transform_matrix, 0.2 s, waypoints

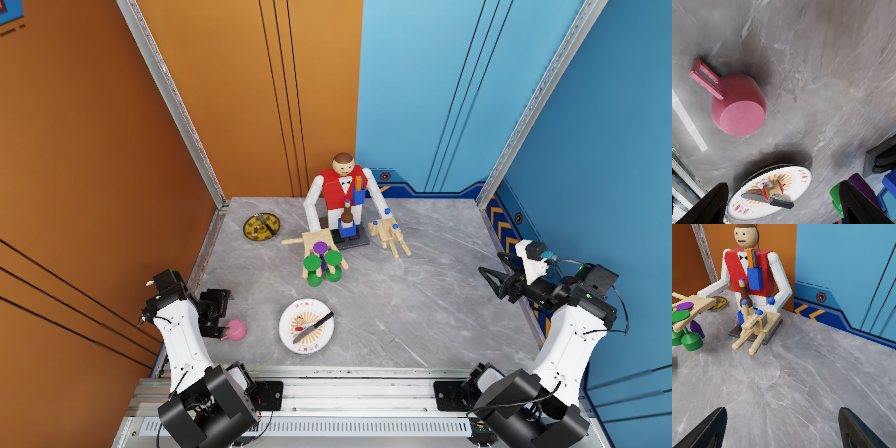R 249 -335 286, 80 55 -25, 56 -83 0, 74. L 183 365 131, 36 -21 -91, 92 -6 38, 75. Camera -123 55 885, 64 1 -77, 0 -100 -1
right matrix: 0.205 0.563 0.800 0.249 0.138 -0.826 0.546 -0.335 0.969 -0.002 -0.247 0.286; gripper: 0.074
left matrix: 0.139 0.923 0.358 0.183 0.975 -0.064 -0.212 0.365 -0.173 0.378 -0.909 0.131; gripper: 0.075

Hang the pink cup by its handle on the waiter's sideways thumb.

right matrix: 0.207 0.563 0.800 0.249 0.136 -0.827 0.546 -0.335 0.969 -0.004 -0.248 0.286; gripper: 0.075
left matrix: -0.119 0.952 0.283 0.168 0.961 0.182 -0.208 0.370 -0.249 0.248 -0.936 0.110; gripper: 0.076
